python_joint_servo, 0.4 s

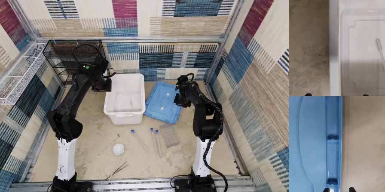R joints 1 118 96 -54 7 24, 450 -309 81, 23 -11 -97, -40 -92 1, 21. L joints -19 127 141 -81 -6 -17, 477 158 221, 38 -3 -92, -1 -100 3, 51. Camera -122 -53 886, 63 -2 -77, -3 -100 0
right.servo_j([0.025, 2.060, 1.674, -0.944, 0.118, 0.423])
right.gripper.move(0.021)
left.servo_j([-0.326, 2.217, 2.461, -1.407, -0.100, -0.305])
left.gripper.move(0.051)

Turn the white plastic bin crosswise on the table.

right.servo_j([0.012, 2.078, 1.650, -0.914, 0.098, 0.401])
right.gripper.move(0.022)
left.servo_j([-0.331, 2.216, 2.453, -1.433, -0.120, -0.314])
